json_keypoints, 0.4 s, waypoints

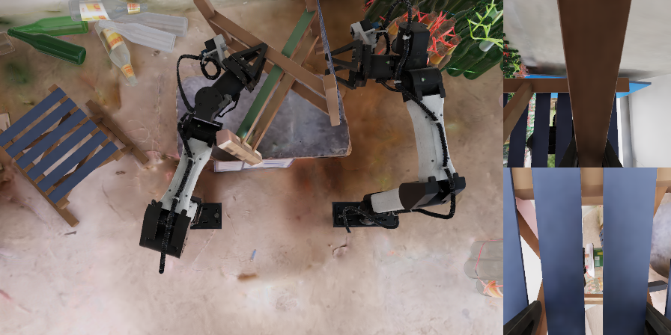R 320 -75 394, 14 96 -25, 4 -26 -96, 92. L 341 88 420, 68 -69 26, -6 30 95, 18. Camera -112 204 1290, 20 -9 -98, -2 -100 9
{"right": {"points": [303.0, -189.3, 424.6, 318.0, -60.0, 448.2, 322.3, -89.1, 340.3]}, "left": {"points": [259.4, 170.5, 387.8, 339.5, 93.9, 437.6, 341.9, 82.3, 401.4]}}

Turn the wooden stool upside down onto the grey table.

{"right": {"points": [302.7, -221.0, 407.9, 339.5, -94.4, 418.2, 331.8, -132.6, 314.0]}, "left": {"points": [251.2, 173.6, 407.3, 326.9, 96.8, 460.9, 330.3, 89.9, 442.5]}}
